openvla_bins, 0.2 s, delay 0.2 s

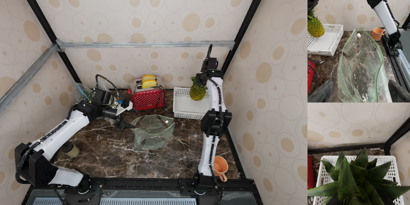R 319 -145 925, 9 -2 100, 99 8 -9, 42. L -100 81 702, 90 28 33, -1 78 -63, 91. Camera 878, -1 -64 -77

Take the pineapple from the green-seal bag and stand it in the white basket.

128 129 128 128 128 128 0 128 128 128 128 128 128 252
